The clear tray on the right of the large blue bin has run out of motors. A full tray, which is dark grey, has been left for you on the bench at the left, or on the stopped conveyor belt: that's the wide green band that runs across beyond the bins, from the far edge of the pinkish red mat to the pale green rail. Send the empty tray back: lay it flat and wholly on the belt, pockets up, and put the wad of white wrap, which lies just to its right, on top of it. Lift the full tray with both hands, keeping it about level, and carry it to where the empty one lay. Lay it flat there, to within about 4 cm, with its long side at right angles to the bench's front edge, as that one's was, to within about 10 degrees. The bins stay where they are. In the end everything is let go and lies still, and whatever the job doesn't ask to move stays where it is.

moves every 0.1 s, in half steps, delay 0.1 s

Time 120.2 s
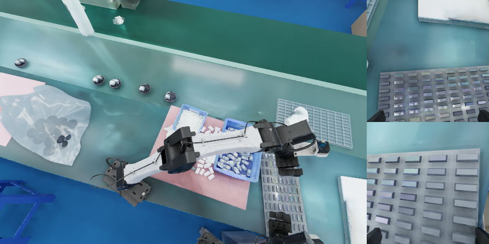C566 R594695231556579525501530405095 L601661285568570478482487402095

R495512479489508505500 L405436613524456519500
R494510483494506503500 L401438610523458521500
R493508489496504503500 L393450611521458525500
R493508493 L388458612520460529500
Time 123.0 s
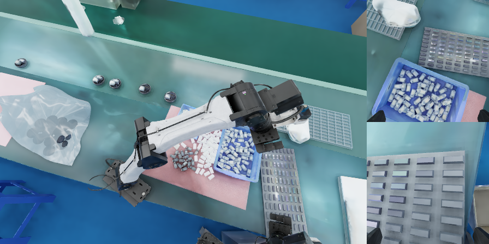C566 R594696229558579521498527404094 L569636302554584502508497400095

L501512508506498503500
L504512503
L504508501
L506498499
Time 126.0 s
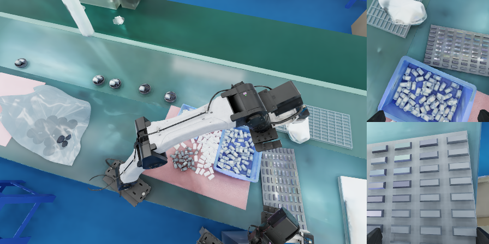C566 R589697233559581506487516402094 L569637303553585504509499400095

R499480550522498499500
R502480549522496499500
R504480549522494501500
R504480549522494501500
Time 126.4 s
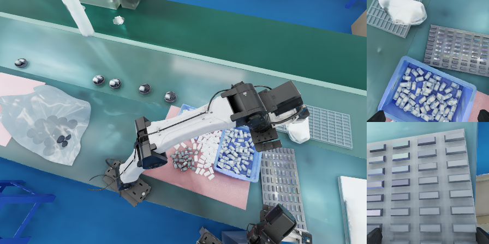C566 R588697233559581505486516402094 L569637303553585504509499400095

R504480549522492501500
R504482547520492501500
R504482543520492499500
R507482541520492499500
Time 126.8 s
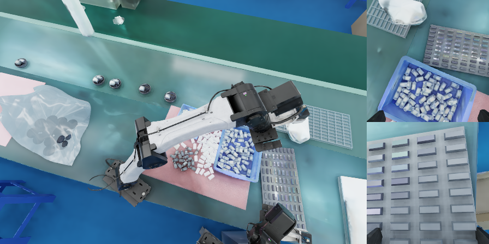C566 R588697234558582505485516403094 L569637303553585504509499400095

R507482541519492496500
R507486539518492498500
R507486539518492498500
R507486537518494498500
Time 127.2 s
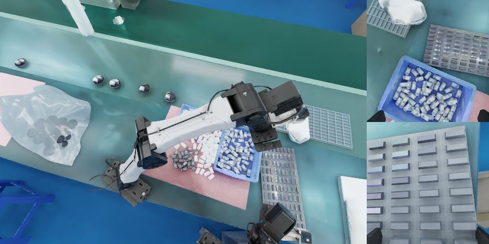C566 R587697234557582505485517403094 L569637303553585504509499400095

R507486537518494498500
R507484537518494498500
R507484537516492498500
R507486537516492498500
R507486537516492498500
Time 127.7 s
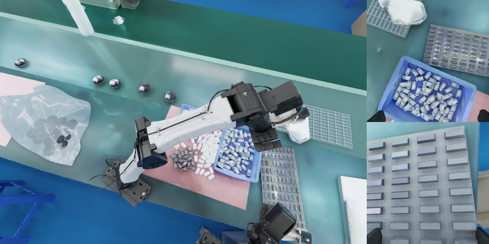C566 R587697234557582505485517403094 L569637303553585504509499400095

R507486537517492496500
R507484537517492496500
R502486545517494496500
R497488550516496498500
R493488554517498496500
R495488552517502496500
R493490550519504496500
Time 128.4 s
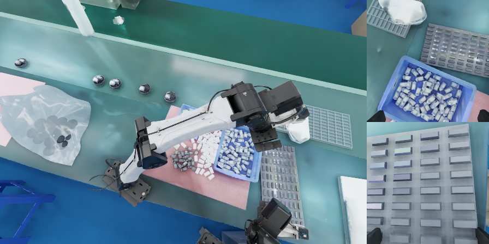C566 R585697238558581505486516402094 L569637303553585504509499400095

R493492550518506498500
R492492549518506498500
R491494551518506498500
R491494551520506499500
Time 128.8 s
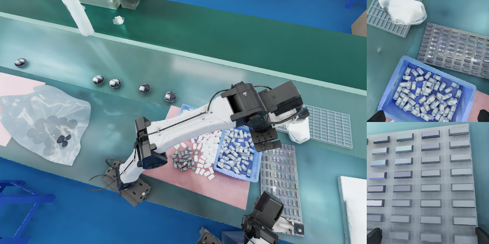C566 R584697240559580502484515402094 L569637303553585504509499400095

R490496549522506501500
R494494546524504503500
R497494542524502503500
R500496532522500503500
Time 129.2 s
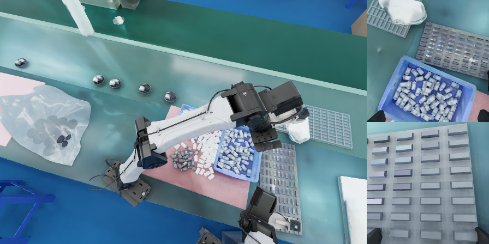C566 R583697241561580501481515403094 L569637303553585504509499400095

R503496525522498503500
R504496519522498503500
R504496517520498503500
R505498511516496502500
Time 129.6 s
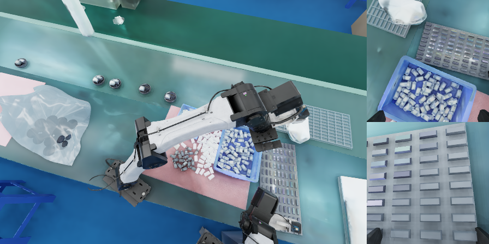C566 R583697241560580503480519404094 L569637303553585504509499400095

R505500505512494502500
R506500501510494501500
R505502505508494499500
R505504505504494499500
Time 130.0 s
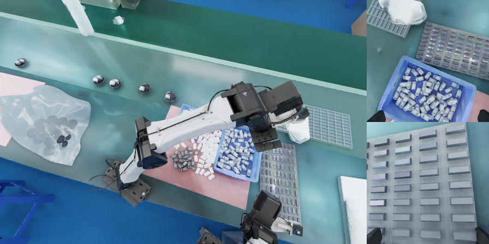C566 R583696241558581507480522405094 L569637303553585504509499400095

R505504505504496499500
R505504505504496497500
R505504505504496497500
R505504505
